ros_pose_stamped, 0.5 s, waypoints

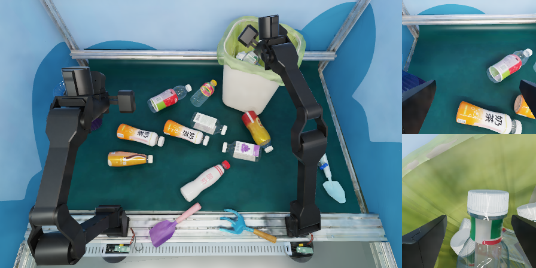R 602 -193 251, 81 -8 -58, -39 -81 -43, 67. L 349 308 281, 76 0 -65, 0 -100 0, 86. Camera -81 40 863, 46 -2 -89, 0 -100 2
right_pose: {position: {x: 0.6021, y: -0.1933, z: 0.2512}, orientation: {x: -0.842, y: 0.287, z: -0.445, w: 0.103}}
right_gripper: {position: 0.0666}
left_pose: {position: {x: 0.3489, y: 0.3075, z: 0.2809}, orientation: {x: -0.908, y: 0.003, z: -0.419, w: 0.001}}
left_gripper: {position: 0.0860}

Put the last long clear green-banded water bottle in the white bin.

right_pose: {position: {x: 0.5764, y: -0.1815, z: 0.2743}, orientation: {x: -0.874, y: 0.189, z: -0.442, w: 0.075}}
right_gripper: {position: 0.0860}
left_pose: {position: {x: 0.3491, y: 0.3075, z: 0.2812}, orientation: {x: -0.908, y: 0.003, z: -0.420, w: 0.001}}
